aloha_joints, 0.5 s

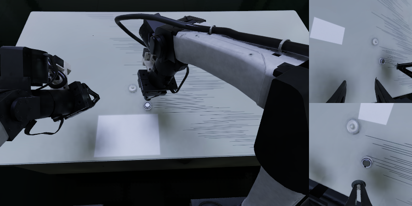R joints 28 113 88 -57 -13 17, 341 -7 89, 2 28 -96, 21 -94 -27, 4. L joints -4 73 46 -31 18 -25, 309 159 124, 49 -34 -81, 16 -87 46, 43. Camera 64 0 561, 47 -4 -88, -5 -100 3
[-0.063, 1.280, 0.800, -0.537, 0.314, -0.438, 0.47, 0.483, 1.964, 1.532, -0.988, -0.233, 0.293, 0.05]

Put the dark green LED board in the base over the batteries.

[-0.063, 1.415, 0.975, -0.801, -0.017, -0.058, 0.46, 0.564, 2.186, 1.749, -1.153, 0.013, 0.400, 0.00]
